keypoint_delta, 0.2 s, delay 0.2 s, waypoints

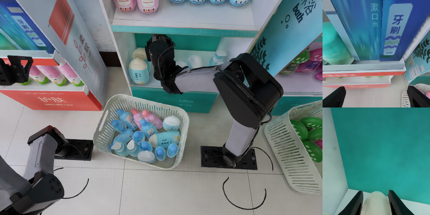R -9 518 514, -6 15 99, 99 -11 8, 40. L -411 390 308, 3 53 85, 100 1 -5, 92. Camera 905, 0 92 39, 100 0 0

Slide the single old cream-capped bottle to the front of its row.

R488483471592521500512532485 L500500500
